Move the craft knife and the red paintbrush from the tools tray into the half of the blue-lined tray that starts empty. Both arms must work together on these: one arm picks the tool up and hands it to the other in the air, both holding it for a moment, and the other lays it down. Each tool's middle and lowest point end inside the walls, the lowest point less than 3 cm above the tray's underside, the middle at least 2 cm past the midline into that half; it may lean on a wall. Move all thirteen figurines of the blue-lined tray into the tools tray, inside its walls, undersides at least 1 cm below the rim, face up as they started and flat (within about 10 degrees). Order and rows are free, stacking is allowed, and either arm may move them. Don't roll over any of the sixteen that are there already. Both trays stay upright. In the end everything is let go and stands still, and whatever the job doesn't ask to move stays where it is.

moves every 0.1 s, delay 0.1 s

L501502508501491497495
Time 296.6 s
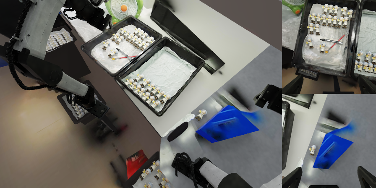C564 R606603289525588542585501447094 L456603381524588542585502447094

L501505516502481494495
L505517523501469490490
L508525526502461487490
L512533526502457484490
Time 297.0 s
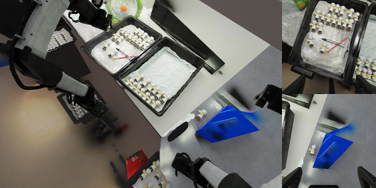C564 R606603289525588542585501447094 L457611384518589543594497467081

L513535527503454482490
L513534528505453481490
L514534528505454481490
L514536529506454481490
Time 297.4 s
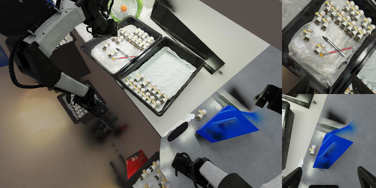C564 R606603289525588542585501447094 L460626388511589545599487502069

L514540529506454481490
L514544528506455482490
L513545527506455483490
L513543525507459485490
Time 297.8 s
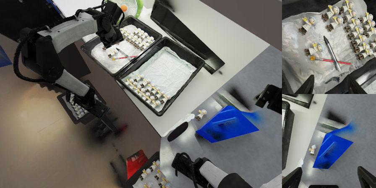C564 R606603289525588542585501447094 L465644394502588548584473546052

L512542522507462487490
L509537518506471491490
L507532515505479495492
L502525511503488499500
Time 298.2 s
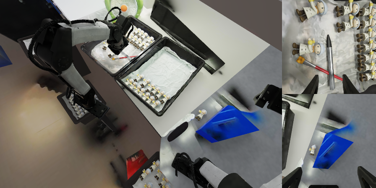C564 R606603289525588542585501447094 L469659398494587549565466568038

L498521506500495502500
L496513503500498503500
L496507502
L496504501
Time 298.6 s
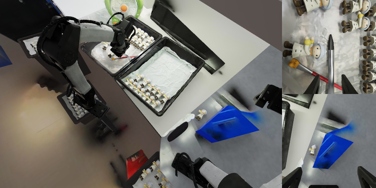C564 R606603289525588542585501447094 L469663399493587548563466570037

L496503501
L496503500
L496504500
L496503500
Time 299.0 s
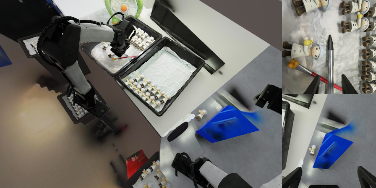C564 R606603289525588542585501447094 L469663399493587549563466570037

L497503500
L498501500
hold
hold
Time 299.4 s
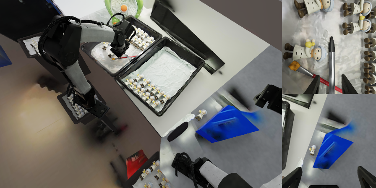C564 R606603289525588542585501447094 L469664399490587549563467571037

hold
L501495490496501499500
L501490481492502499500
L512481474491504495500
L525471470492507490500
L535475474496508486500
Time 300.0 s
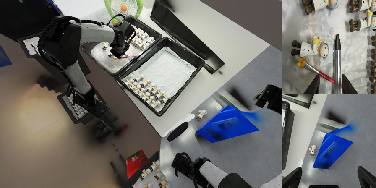C564 R606603289525588542585501447094 L469664395490589544564472572037

L537486478498509485500
L522501484497506490500
L509511489496503495500
L505506495497501496500
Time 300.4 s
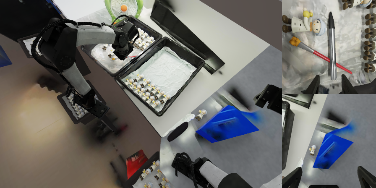C564 R606603289525588542585501447094 L476663390500591542567469568037

L506500499499501496500
L507498499499501496500
L507499499499501496500
L506499498499501496500
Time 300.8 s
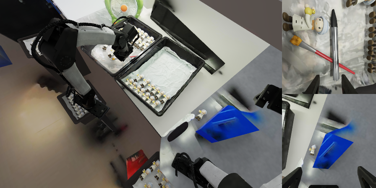C564 R606603289525588542585501447094 L476663389500591542567469568037

L506499498498501496500
L505499498498501497500
L504499499
L503499499
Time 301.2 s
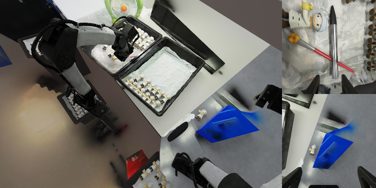C564 R606603289525588542585501447094 L477664389503591541566468567037

L502498500
L501498501
L500498501
L500498501
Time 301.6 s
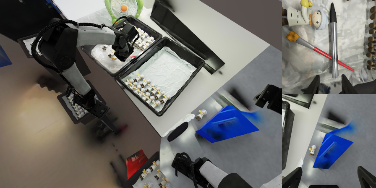C564 R606603289525588542585501447094 L478664389504592540566468568037

L500498501
L500498501
L500498501
L500498501
L500498501
L500498501
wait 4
L504505505502500499500
L508510511503500498500
L508517513503500498500
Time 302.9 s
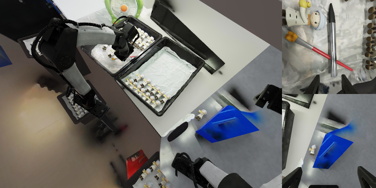C564 R606603289525588542585501447094 L478663389504591541566467567037

L507521514
L503521510501500500500
L498521506499500501500
L496517503
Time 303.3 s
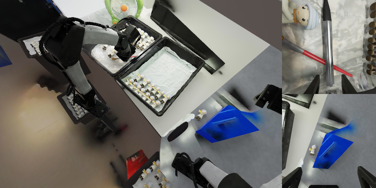C564 R606603289525588542585501447094 L480668392504591541566466567037

L496512502
L498508501
L498508500
L498508500
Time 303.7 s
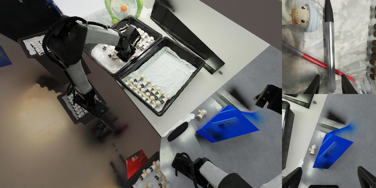C564 R606603289525588542585501447094 L480670393504591541565467568037

L498508500
L498508499
L498507498
L499504498
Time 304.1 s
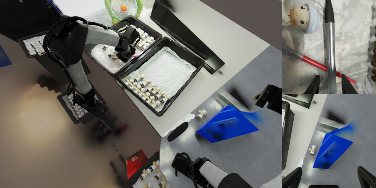C564 R606603289525588542585501447094 L479671393504591541566467568037

L499503498
L499503498
L499503498500500500495
L499503498500500500495
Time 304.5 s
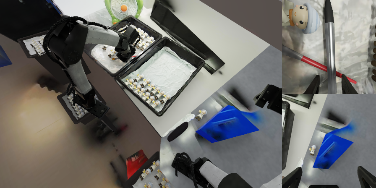C564 R606603289525588542585501447094 L479671393504591541566467567035

L499503499500500500490
L500502499500499500490
L500502499500499500490
L501501500500499500490
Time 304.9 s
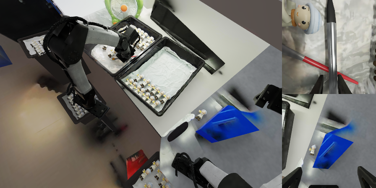C564 R606603289525588542585501447094 L479671393503591541566467567023

L500501499500499500490
L500500499500499500491
L500500499500499500492
L500500499500499500495
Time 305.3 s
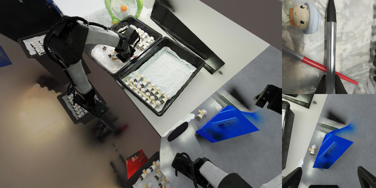C564 R606603289525588542585501447094 L479672393504591541566467567015

L499500499499499500495
R497501507502503502495 L492495491497499503505
R494502514504506505495 L486490483494499505500
R484507530506507509490 L482472477492500507500
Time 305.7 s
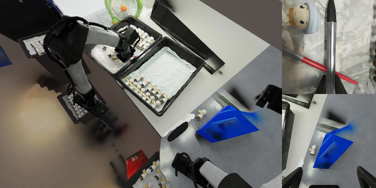C564 R606603289524588542584502446091 L479672393504591541566467567015

R476512544508506512490 L479454474491500508500
R468517557509505515490 L489427482494502504500
R464518562510504517490 L500409492499505500500
R461517566511503518490 L521409494505514493500
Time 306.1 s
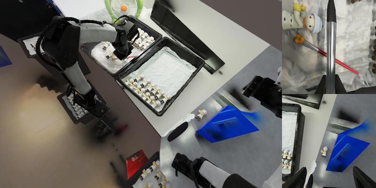C564 R596607301515588545583514445076 L476660389499593536567474569015

R459516567511502519490 L535419489508524490500
R458515568511501519490 L549443476509535488500
R457515568511500519490 L559457471510542485500
R456515567511500519490 L562469466510545483500
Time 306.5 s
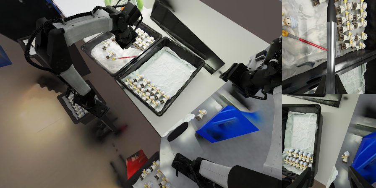C564 R583614320499587550579531448061 L487640388516590541577462552015

R455515566510499519490 L564474465510546481500
R454514566510499519490 L563480463508547481500
R454514566510498519491 L564480463508547479500
R454513565511498519495 L562481462507546478500
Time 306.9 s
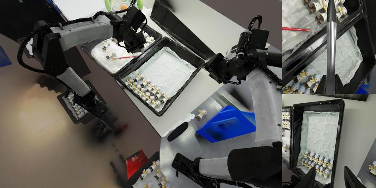C564 R567623340481582554573549452045 L505638376546584528585449513015

R453511565511497519500 L561486461505546478500
R456509561510497518500 L558492463503543481500
R458507558510497516500 L554498465501541483500
R465502550510497513500 L545499470500534486500
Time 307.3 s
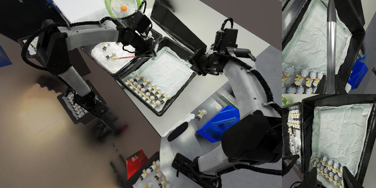C564 R555632356467577555565561454043 L520642366563577505577438483015

R470498542509497511500 L539493476500529486500
R478496531507497507500 L532485486502520487500
R483496523506497505500 L528480494504514488500
R488494516505498503500 L522476498505510489500
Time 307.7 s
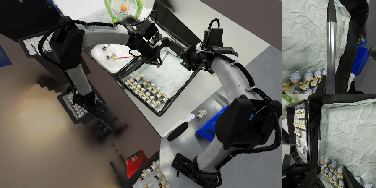C564 R549636364461573556561566457043 L526647361565575490571435474015

R491492512505498502500 L518476499505508490500
R493491511505498502500 L515477499504506491500
R493491510505498502500 L514477499504506491500
R493492510504498502500 L514478499504506491500
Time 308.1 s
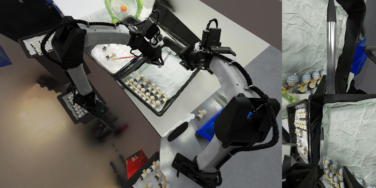C564 R548636365460572557561567457043 L527647361566574489570434472015

R493492510504498502500 L514478499504506491500
R494493508504498501500 L512481499503505493500
R496496504 L508487499502503495500
R498499502 L503494499501502498500
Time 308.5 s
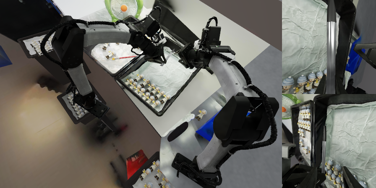C564 R546634367459570558560569460043 L530643361570571488564431467015

hold
hold
hold
hold
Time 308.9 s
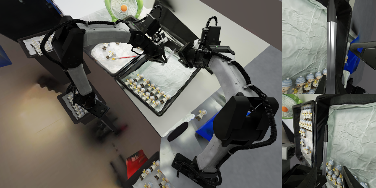C564 R546634367458569559560570461043 L531642361571570487563430466015

R497505508501501500500
R494509515502502500500
R488517521
R485521524
R488518520500502499500
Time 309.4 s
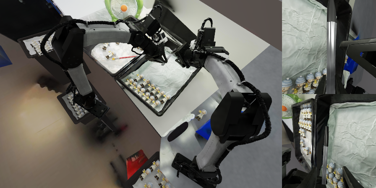C564 R541639372456568558559571462043 L531642361571570487563430466015

R492514515499501499500
R500505509
R504500505501503498500
R505499502501503498500
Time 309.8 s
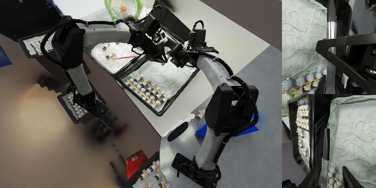C564 R538643375455569557559571462043 L531641361571570487563430466015

R505499502501503498500
R505500501500502498495
R505501500500502498495
R504500500500502498490
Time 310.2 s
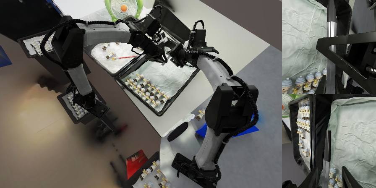C564 R538643375456568558559571462040 L531641361571570487563430466015

R503500499500502498490
R502500499500501499490
R501500499500500500490
R500499498500500500490
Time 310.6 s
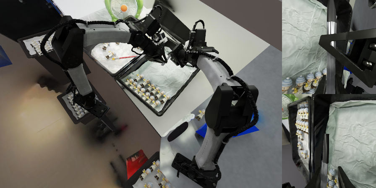C564 R539643376458569559560570461023 L531642361570570487563430466015

R500500498499500500490
R502501497499500500491
R503501497498500500492 L501499501
R502501496498500500494 L502498502
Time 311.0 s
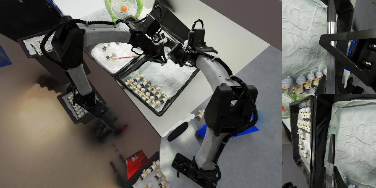C564 R538643376457568559560571462012 L530642360570570487564431466015

R503502496498500500495 L502498502
R503502496499500499495 L502498502
R503502496499499498495 L502498502
R503502497499498498505 L502498502
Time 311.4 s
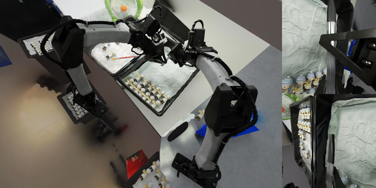C564 R538643376457568559558571461009 L531642360570570486564431466015

R503503497499498497500 L501498502
R503503497499498497500 L501498502
R503503497 L501498502
R503502498 L502498501
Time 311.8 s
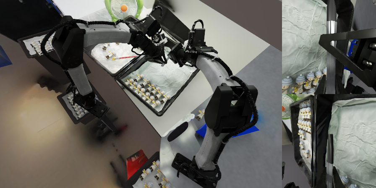C564 R538643376457568559559571461008 L531642360569571486564431466015

R503502498 L501497502
R503501499 L501497502
R502501499 L501497503
R502502499 L501497503
